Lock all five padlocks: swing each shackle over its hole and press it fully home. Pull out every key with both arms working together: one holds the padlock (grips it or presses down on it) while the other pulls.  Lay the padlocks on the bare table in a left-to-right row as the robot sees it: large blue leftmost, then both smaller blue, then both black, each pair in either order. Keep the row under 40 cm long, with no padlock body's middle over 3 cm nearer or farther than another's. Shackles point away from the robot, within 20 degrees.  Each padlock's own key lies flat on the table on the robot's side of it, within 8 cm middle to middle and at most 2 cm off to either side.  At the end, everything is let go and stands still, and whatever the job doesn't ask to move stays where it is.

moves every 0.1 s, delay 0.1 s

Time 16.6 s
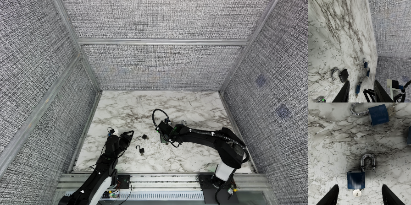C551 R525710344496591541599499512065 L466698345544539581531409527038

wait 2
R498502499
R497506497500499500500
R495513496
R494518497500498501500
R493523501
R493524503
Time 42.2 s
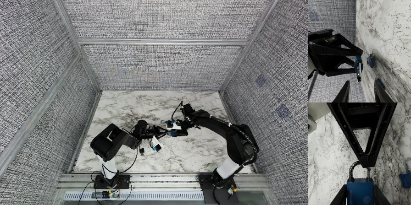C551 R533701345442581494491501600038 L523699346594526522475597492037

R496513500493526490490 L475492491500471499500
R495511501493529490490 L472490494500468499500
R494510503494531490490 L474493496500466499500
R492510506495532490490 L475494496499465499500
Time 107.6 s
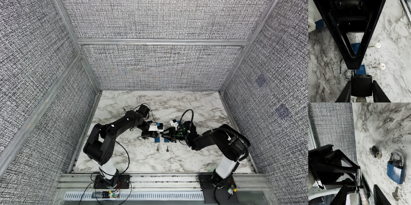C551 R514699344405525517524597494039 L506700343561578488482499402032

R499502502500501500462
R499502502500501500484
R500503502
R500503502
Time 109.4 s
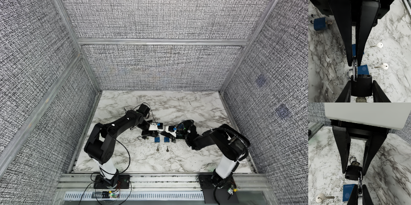C551 R514699345405524519513474596005 L506700344561578489481501402032

R499504498594476482496
R498504498590477482496 L500500501
R498504497585478483496
R497504497563483487496 L504496499498499498490
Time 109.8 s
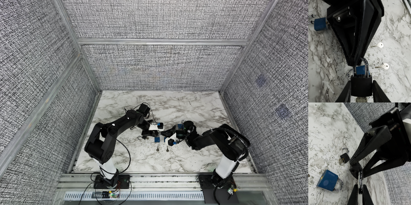C551 R514699345405524520489414550005 L506700345561578489480501402032

R495503496540487492496 L508492497498501496490
R491503494521491495496 L517484495499503490490
R487504493512493497496 L526475493500506485490
R484504492507493498496 L533467491500508480490
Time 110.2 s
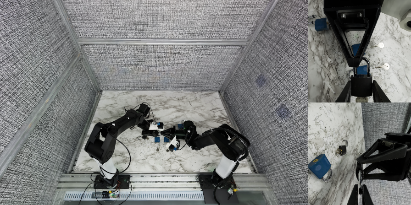C551 R514699346405524520478403511005 L507700345561578489480501402032

R482504490504493499496 L541459489501511475490
R482504490502493500497 L545455488501512472490
R483504490500494500497 L548453488502513471490
R484503490500494500497 L548452488502513471490
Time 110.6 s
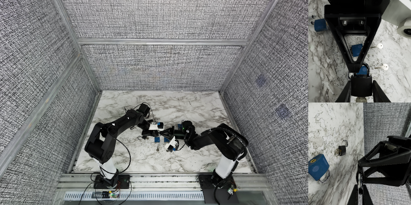C551 R512699346405524520477403506005 L507700345562578488481500402032

R484502490500494500497 L548452488503513471490
R484502490500494500497 L548452488503513471490
R484502490500494500497 L548452488503513471490
R486502491500495499497 L543457490502511474490
R487503492500495499497 L537462491502510477490
R490503493500496499497 L526472493501507484490
R492504495499497499497 L515482496501504490490
R493503495499497499497 L514483496500503491490
R496504497 L503493498500500497490
R498504498499499499497 L492503501499497504490
R499504498 L491504501499497505490
R500505499 L487509501498496507490
R501505500 L482514502498495511490
R501505499498500499535 L482514502498495511490
R501505499498500499535 L483513502498495510490
R501505499498499499524 L484512501498495509490
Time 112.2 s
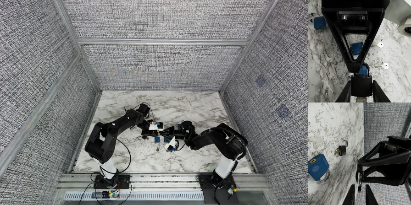C551 R512700346405524520477403504026 L505701345560579489482500402032

R501505499 L489509499498497507490
R501505499 L491508498498498506490
R501505499 L492507497498498506490
R506504497497505499500 L494507498498494506490
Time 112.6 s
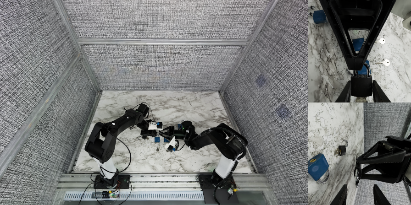C551 R512700346405524520477403504038 L504702346558581489483499401032

R511503495497510499500 L495507499497490507490
R523500491497518499500 L499506499496483508490
R530495488497524500500 L502506499495477509490
R532491489498528501500 L507504498495473510490
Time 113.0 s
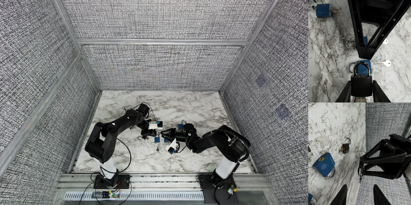C551 R516700343407525528475403507038 L504703346556582492493495400032

R530492493498531501500 L509502500496471510490
R527497496497533501500 L512500504497469510490
R525501498496534500500 L513500506497468510490
R526504500496536500500 L514499508498467510490
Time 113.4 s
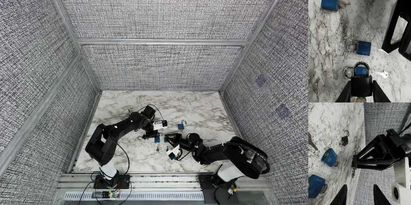C551 R522697337417524550478403511038 L510704345550586498516488402032

R528506501496537500500 L517497511499466509490
R532509501495538499500 L520495514500466509490
R534510501495539498500 L521498515499465509490
R535509501496540498500 L519501514498465510490
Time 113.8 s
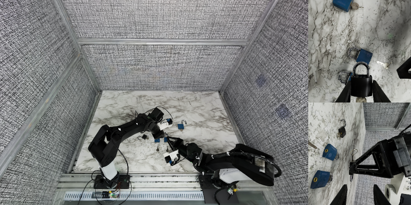C551 R524695333432523570483403516038 L517702345543590507542486410032

R536510501496540498500 L517502512497465510490
R534508503497540498500 L514502510497465511490
R531503505499540499500 L513502509498466511490
R528502505500539499500 L511502508498466512490
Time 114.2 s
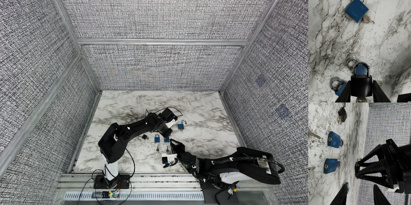C551 R529696330456526586489403523038 L527702347535593513566486426032

R528506504499539497500 L509502506497466512490
R527508504500535496500 L505503506497466513490
R527508503501531495500 L502503505497466513490
R529509502502522493500 L497503504498466514490
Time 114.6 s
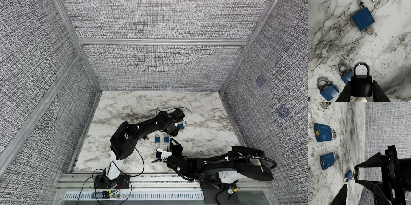C551 R529695331484528595501404528038 L535701348525596516585487448032

R528508501502514492500 L494504502498467514490
R525505503503508493500 L490504501498467514490
R518503507503506494500 L487504500497468515490
R515503511503505495500 L483503500498473514490
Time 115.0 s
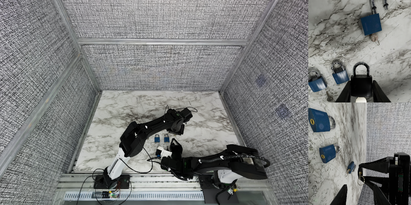C551 R532697331495529595502404529038 L539701349514598516596490475032

R514504513503504494500 L481503499500480513490
R513506512503503494500 L479504498501485512490
R511507511502502493500 L482503499502489511490
R509507507501502494500 L485503501503492510490
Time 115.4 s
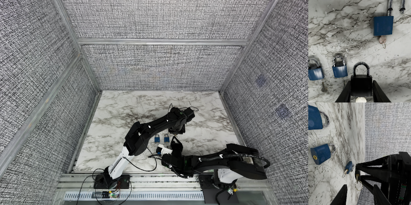C551 R534696334498527596503404527038 L538701349507599513600494494032

R509508507501501494500 L486503501503495509490
R509510507500501494500 L487503501503497509490
R510511507500501494500 L487502501504498509490
R508510504499501495500 L488502502504498508490
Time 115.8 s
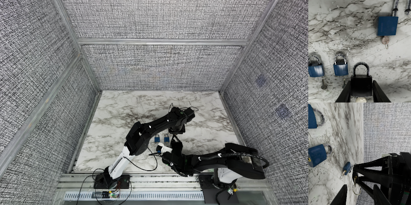C551 R534696337499526597503403526038 L538702349505599512600496498032

R507509502499500495500 L488503502504498508490
R508509500499501495500 L488503502504499508490
R509510500499501494500 L488503502504499508490
R510510500499501494500 L488503502504499508490
